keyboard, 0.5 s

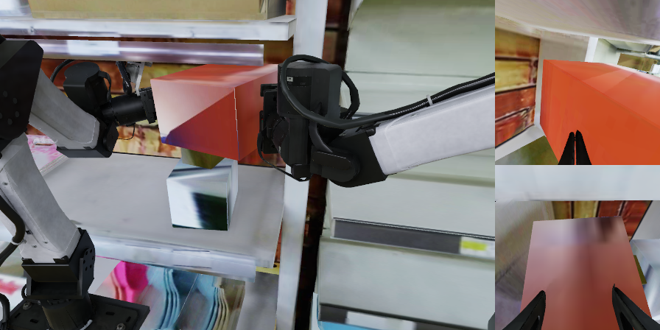R 44 163 550, -13 3 99, 1 100 -3, 63. L -129 168 652, 92 -14 36, 33 -20 -92, 0. Camera 413, 0 45 89, 100 0 0

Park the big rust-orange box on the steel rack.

R> d29 f30 s27 q7 x1 L> d31 f30 s24 k2 q4
